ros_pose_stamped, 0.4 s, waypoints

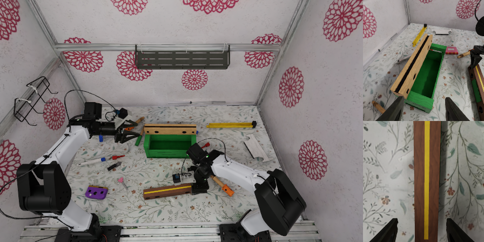R 181 -97 66, -6 32 -95, 99 13 -2, 65. L 373 151 236, 26 -87 -42, -96 -28 -1, 57. Camera -117 -51 881, 64 0 -77, -1 -100 -1
right_pose: {position: {x: 0.1808, y: -0.0968, z: 0.0657}, orientation: {x: -0.650, y: -0.742, z: -0.101, w: 0.130}}
right_gripper: {position: 0.0655}
left_pose: {position: {x: 0.3730, y: 0.1511, z: 0.2363}, orientation: {x: 0.672, y: -0.507, z: 0.433, w: 0.322}}
left_gripper: {position: 0.0570}

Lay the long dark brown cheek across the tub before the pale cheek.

right_pose: {position: {x: 0.1823, y: -0.0823, z: 0.0301}, orientation: {x: -0.657, y: -0.734, z: -0.109, w: 0.131}}
right_gripper: {position: 0.0661}
left_gripper: {position: 0.0577}
